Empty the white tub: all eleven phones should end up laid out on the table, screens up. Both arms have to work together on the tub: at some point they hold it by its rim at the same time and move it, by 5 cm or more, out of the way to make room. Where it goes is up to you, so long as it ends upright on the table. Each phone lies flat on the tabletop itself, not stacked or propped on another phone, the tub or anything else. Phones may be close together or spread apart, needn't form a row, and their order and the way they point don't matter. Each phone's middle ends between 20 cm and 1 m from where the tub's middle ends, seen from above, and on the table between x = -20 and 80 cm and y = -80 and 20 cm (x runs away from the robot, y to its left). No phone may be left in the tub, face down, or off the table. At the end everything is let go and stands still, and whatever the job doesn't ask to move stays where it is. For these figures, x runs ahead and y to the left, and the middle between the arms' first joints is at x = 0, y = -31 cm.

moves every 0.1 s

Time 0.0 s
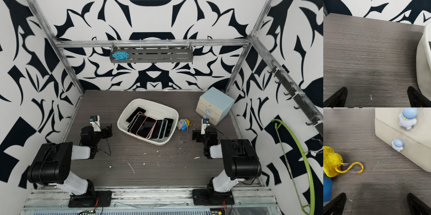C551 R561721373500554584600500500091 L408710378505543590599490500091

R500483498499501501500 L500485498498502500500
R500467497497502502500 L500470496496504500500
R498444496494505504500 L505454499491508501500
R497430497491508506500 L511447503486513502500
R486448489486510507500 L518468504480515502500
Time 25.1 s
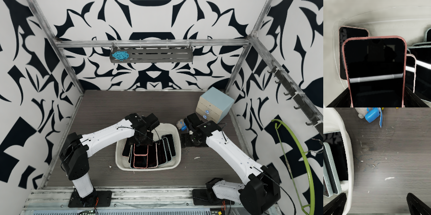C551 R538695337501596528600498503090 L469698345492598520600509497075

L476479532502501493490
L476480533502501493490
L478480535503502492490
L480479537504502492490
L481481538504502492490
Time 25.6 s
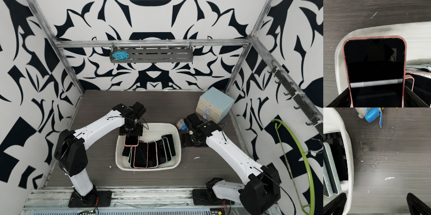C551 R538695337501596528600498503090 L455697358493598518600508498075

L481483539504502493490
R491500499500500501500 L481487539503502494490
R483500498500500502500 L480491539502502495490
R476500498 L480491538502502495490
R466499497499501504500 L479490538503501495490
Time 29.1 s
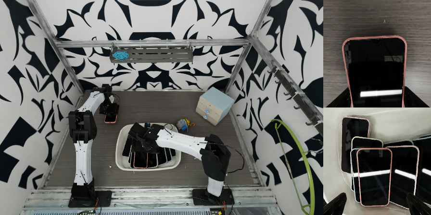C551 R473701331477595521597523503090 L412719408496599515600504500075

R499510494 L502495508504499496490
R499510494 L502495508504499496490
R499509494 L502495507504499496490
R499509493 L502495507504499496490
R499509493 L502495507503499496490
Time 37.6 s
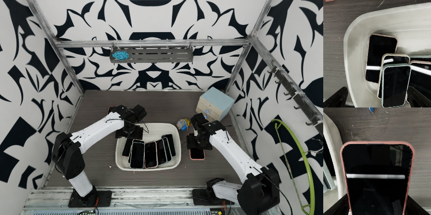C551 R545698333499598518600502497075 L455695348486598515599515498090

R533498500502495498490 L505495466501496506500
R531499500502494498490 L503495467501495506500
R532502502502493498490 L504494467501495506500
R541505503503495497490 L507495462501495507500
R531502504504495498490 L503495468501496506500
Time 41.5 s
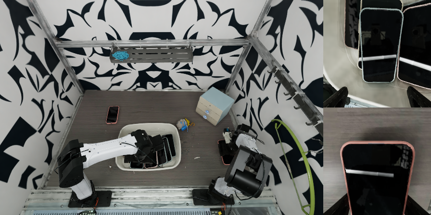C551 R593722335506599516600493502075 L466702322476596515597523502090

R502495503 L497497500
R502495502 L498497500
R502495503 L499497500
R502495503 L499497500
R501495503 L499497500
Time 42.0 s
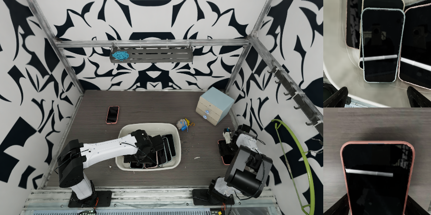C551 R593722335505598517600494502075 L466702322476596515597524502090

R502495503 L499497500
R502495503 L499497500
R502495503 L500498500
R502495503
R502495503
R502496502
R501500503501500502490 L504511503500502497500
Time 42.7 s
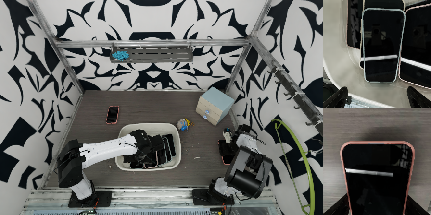C551 R593721335505598517600494502075 L465702322476596515597524502090

R500504503499499505490 L507523507501504494500
R499508502498499506490 L505529506501504495500
R499511502497499507490 L505529506500504495500
R499511501496499507490 L505524506501503495500
R500510502496500507490 L504521505500502496500
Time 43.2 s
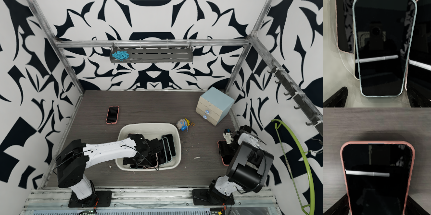C551 R594724335499599515600501502075 L463711322477596515597524500090

R500508502497500506490 L504518505500502496500
R499508500497500505490 L505516505500502496500
R498506499497500504517 L503517503500502497500
R498504499498500503517 L500519501499501499500
R498504499498500503514 L500515501499501499493
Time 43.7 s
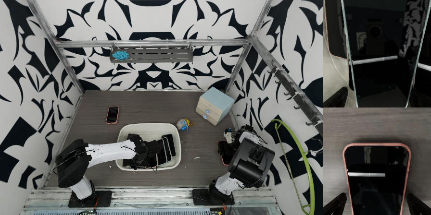C551 R594725336496599515600503502090 L462716322478596515597522500089

R497505497497500503500 L501510501499501499493
R497505497497500502500 L501507501499501500495
R497505497497500502500 L502507501
R497505496497500502500 L503507501
R497505496497499502500 L503507501
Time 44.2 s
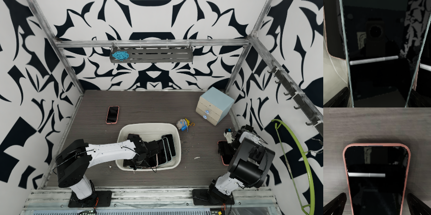C551 R594725336496599515600504502090 L462717322478596515597522500084

R497505496497500502500 L503507501499501499492
R497505496497500502500 L503507501499501499492
R497505496497500502500 L503507502499501499495
R497505496497500502500 L505507502
R497505497497500502500 L505507502
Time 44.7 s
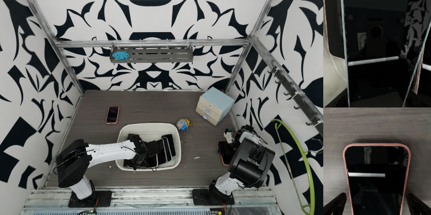C551 R594725336496599515600504502090 L461717322477596515597523500078

R497505496497500502500 L505507502
R497504497497500502500 L505507502499501498483
R497504497497500502500 L505507502499501498483
R497504496497500502500 L505507502499501498484
R497504496497500502500 L505506502499501498484
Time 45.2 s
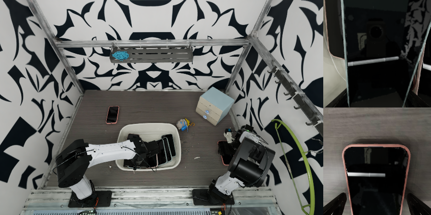C551 R594725336496599515600504502090 L461717322477596515597523500077

R497504496497500502500 L505506502499501498484
R496493496497500502500 L509490501
R496481496497500502500 L513474500
R482469495499500501500 L513452501499501497490
R466460493500499499500 L511434501499501497490
R454465490500499498500 L492441504498500498490
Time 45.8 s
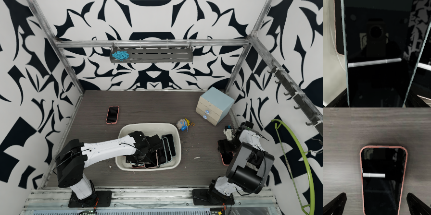C551 R590716338497598518600502505090 L467705324482597516598518500077

R450474488499501499500 L475451507498500498490
R454486484497504499500 L463462510497500499490
R457493482496505498500 L460473516497501499490
R459494482496505497500 L463482519498503497490
R461492484497506496500 L465487521498505495490
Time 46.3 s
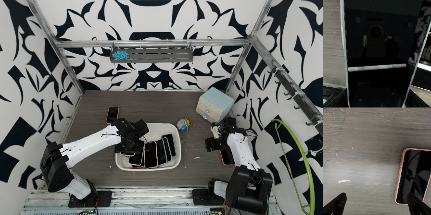C551 R570707336497598521599501510090 L452695332483598513599516504077

R476496486497507496500 L477492513499505496490
R477496486498508495500 L480494514500506495490
R476494487499508495500 L480495518500506494490
R467491488500506494500 L473495524500505493490
R479493490500506495500 L480493520502504494490
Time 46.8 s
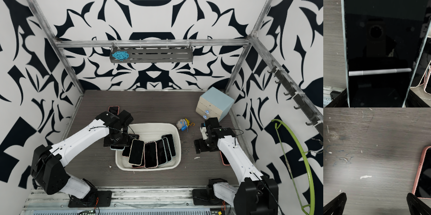C551 R556704333500598521599497512090 L439694339486599509599513505077

R481491493501508494500 L483494520502506493490
R478488496503508493500 L482494520502507493490
R468484497505506492500 L475494526502505492490
R479489498504506494500 L482493522503504494490
R482492498503508493500 L485494523503506493490
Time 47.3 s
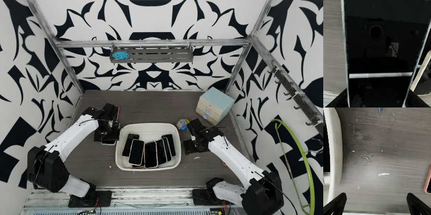C551 R543701331504597524599493512090 L427695346490599507599509505077

R480493497504508492500 L484494526504506492490
R469491497505506491500 L477495533504505492490
R479493499505506493500 L484494530504504494490
R481494501506508493500 L490503529505506494490
R478495501506508493500 L492513527505506493490
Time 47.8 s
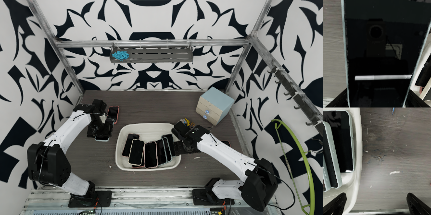C551 R531699330510596526599487511090 L417696352495600506600505504077

R468495500507505492500 L487521528504505492490
R464496500507505492500 L490533523503503493490
R465497500508505492500 L498539518504504494490
R466497501509506492500 L506541514505504494490
R466497500509505492500 L509533515506504494490
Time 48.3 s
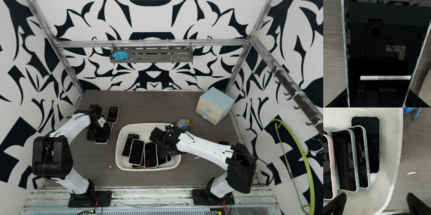C551 R512699328514594530598481512090 L411711354499600503600501503077

R466497501509505492500 L508525519507503495490
R466497501509504492500 L508519519508502496490
R467497500509504492500 L507511517507502496490
R467497500508503492500 L506505514506501496490
R467497499508503491500 L506500514505501496490
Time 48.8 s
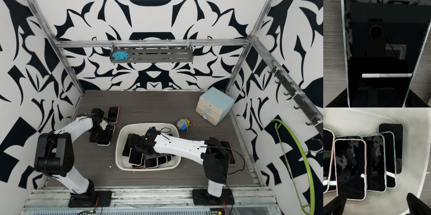C551 R493699327518592535597477510090 L412718356500600506600500502077

R470500500508503491500 L506499512504501496490
R477504499507503491500 L506499510503501497490
R485505499507502491500 L506499509503501497490
R490504500507502492500 L506498509503501497490
R492502501507501493500 L506498509503501497490
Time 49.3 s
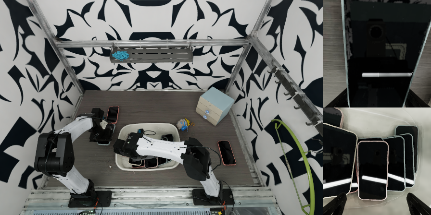C551 R481701326522590537596473508090 L412718356500600507600499502077

R498504502506501494500 L506498508503501497490
R504507503505501494500 L506498509503501497490
R508508503505501494500 L506498509503501497490
R508510503505500494500 L506498508503501497490
R508513503505500494500 L506498509503501497490
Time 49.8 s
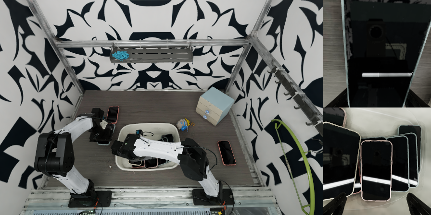C551 R479703326523590537596473508090 L412718356500600507600499502077

R507514504505500494500 L506498508503501497490
R506512504505500495500 L506498508503501497490
R506509504505500495500 L506498508503501497490
R507507504505500494500 L506498508503501497490
R507505504505500494500 L506498508503501497490
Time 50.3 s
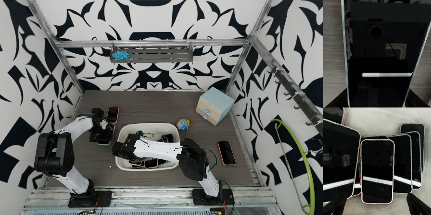C551 R479705326522590537596473508090 L412718357501600507600499502077

R507505504505500494500 L506498507502501497490
R507505504505500494500 L504498507502501498490
R507505504505500494500 L503498505
R507505504505500494500 L502498505
R507505504505500494500 L502498505
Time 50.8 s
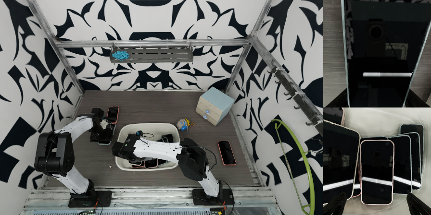C551 R480706326523589538596472507090 L413718357503600508600497502077

R507504503504500495500 L501498505
R505502501503500496500 L501498505
R503500500 L501498504
R502499499 L501498504
R502499498 L501498504
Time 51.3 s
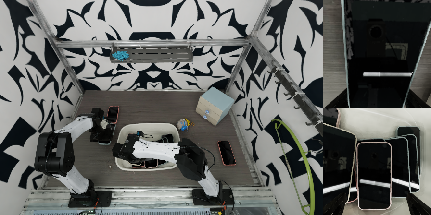C551 R481707327526587541595469506090 L413718357503600508600497502077

R502499498 L501498504
R502499498 L502498504
R502499499 L501498504
R502500499 L501498504
R502500499 L500498504
L501498504
L501498504
L501497504
R502500499 L500497504
L500497504
L500497504
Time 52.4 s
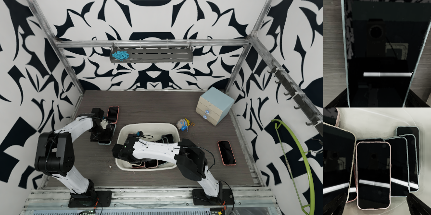C551 R481707327527587541595468506090 L413719357503600508600497501077

L501497504
L501497504
L501498503
L500498503
L500498503
L500504506503497499490
L501509510504494499490
L501514508504493499490
L501518503502492499490
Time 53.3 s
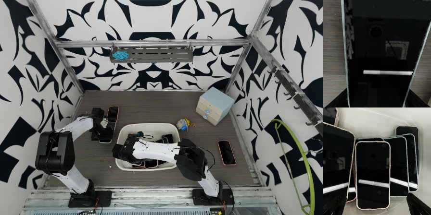C551 R481707327527587541594468506090 L413720360503599512600496504077

L501518497500492499490
L501516497500493500490
L501511497500495500515
L500507496499497500515
L500505496499498500512
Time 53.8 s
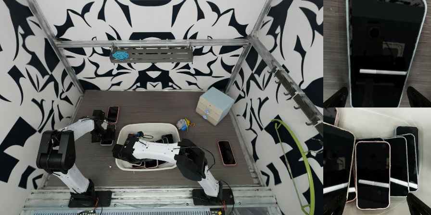C551 R481707327527587541594468506090 L413724361503599514600496509090

L500505494
L500497492497498500500
L500488491497498500500
L500474490497498500500
L499460490498498501500
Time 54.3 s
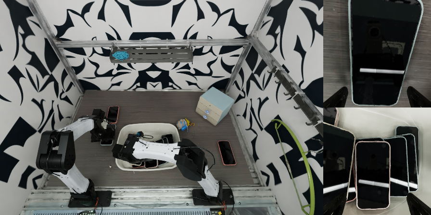C551 R481707327527587541594468506090 L413720361503599513600496509090

L499462491
R501506502498501502500 L499465487497498501500
R502510504496501503500 L499472482495498501500
R501513505495501505500 L499475481494498501500
R498511506495501507500 L499475483496498501500
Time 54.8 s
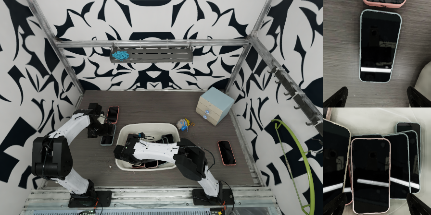C551 R483710327529587540594466506090 L413708360503599514599495509090

R496506505495501507500 L499480485497498501500
R495504504496500507500 L499484486497498501500
R494502502497500507500 L499486487497498501500
R496504502497500506500 L499486489497498501500
R496502502498500506500 L499485490
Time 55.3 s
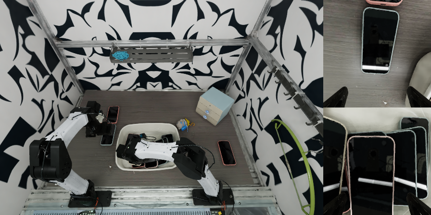C551 R484715327528588538594468506090 L413703358503599512599496509090

R496502503498500506500 L499485490
R497502503498500505500 L499485489
R496500503498500505500 L499487489
R496497503498500505500 L499490490
R496496503498500505500 L499493491
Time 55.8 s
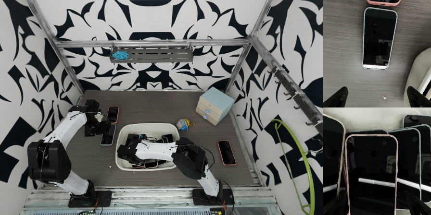C551 R484717328527589538595468506090 L413700357503599512599496509090

R496496502498500505500 L499495492
R496496502498500505500 L499495493
R496495502498500505500 L499495495
R496494502498500505500 L500496496
R496494502498500505500 L500497496
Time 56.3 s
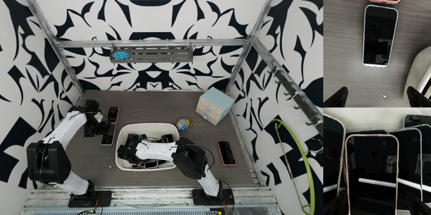C551 R484717328527589537595468507090 L413700357503599511599496510090

R496494502498500505500 L500497496
R497494502498500504500 L500497496
R497494501498500504500 L500497496
R497494501499500504500 L500497496
R497494501499500504500 L500498497
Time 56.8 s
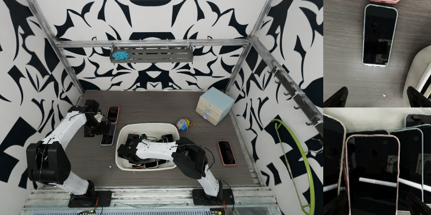C551 R484717328527589537595469507090 L413699356503599511599495511090

R497494501499500504500 L499499498
R497493501499500504500
R497493501499500504500
R497493501499500504500
R497493501499500504500
R497493501499500504500
R497494501499500503500
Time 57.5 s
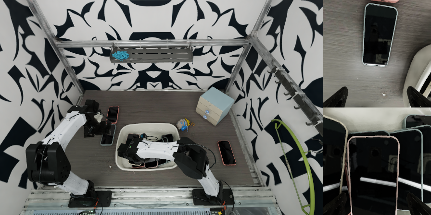C551 R483716328525590536595471507090 L413699356503599511599496511090

R498497501
hold
hold
hold
R498506502500500501500
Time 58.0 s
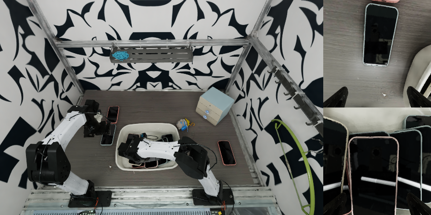C551 R483716328524590536596472507090 L413699356503599511599496511090

R498512504501500502500
R499515504
R502517502
R504517501500500499500
R506518500499500498500
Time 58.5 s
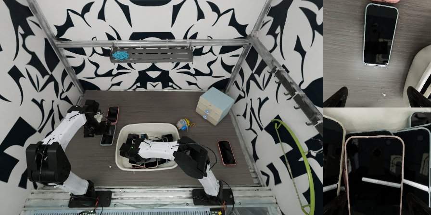C551 R484719329522591536596473507090 L413699356503599511599496511090

R504514500499500498493
R504514500499500498493
R505513500499500497500
R507512500499500496500
R507512500499500496500
R507512500499500496500
R507512500499500496492
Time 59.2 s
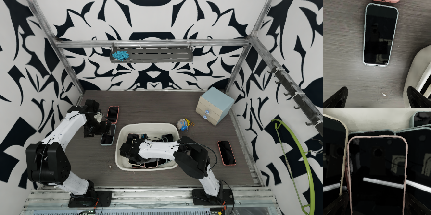C551 R483720329520591536597475507082 L413699356503599511599496511090

R507512500499500496492
R508511500499500495500
R509511500500500495500
R509511500500500495500
R509511500499500495500
R509511500499500495483
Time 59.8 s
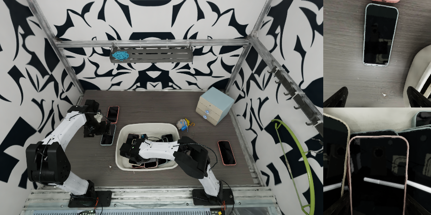C551 R483720329520591536597476508076 L413699356503599511599496511090

R509511500499500495483
R508511500500500495486
R508511500499500495486
R508511500499500495486
R505496499499500495490
R501481498500500495490
R501479498500501495490
R498468499
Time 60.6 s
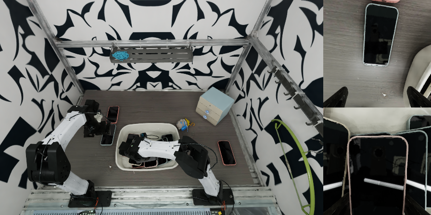C551 R483716329522591535596474508075 L413699356503599511599496511090

R499462498500501498490
R501455497
R502464497
R515466495500501499490
R528467494500501500490
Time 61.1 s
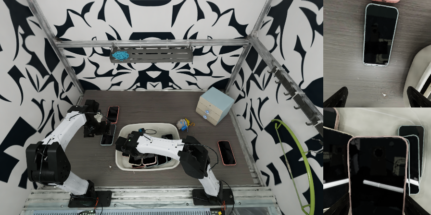C551 R482705329523591534596473508075 L413699356503599511599496511090

R534462494
R541466496501501503490
R545476497501501503490
R548488496500500502490
R530492499
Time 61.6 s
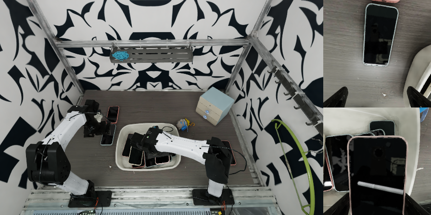C551 R500697327522592532597475506075 L413699356503599511599496511090

R525493500502499504490
R526494500502499506490
R537495499501500506490
R526492501502500505490
R524492502503499505490
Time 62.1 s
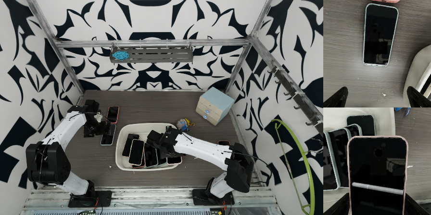C551 R514696326518593531598479504075 L413699356503599511599496511090

R527495501502498505490
R537498499501499504490
R527494501501499504490
R524494503502498504490 L507498498
R527498504501497504490 L513495495
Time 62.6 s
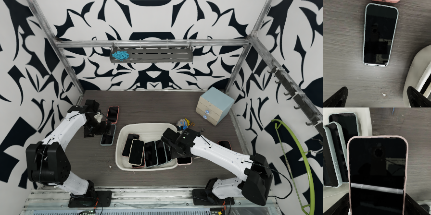C551 R527696325515594530599484503075 L413699356503599510599496511090

R538501504500498504490 L518493493
R526498504501498504490 L514493495
R522498509502496504490 L518492493502500502500
R523501514502495504490 L525491491502500503500
R531504517501496504490 L533490488503501504500
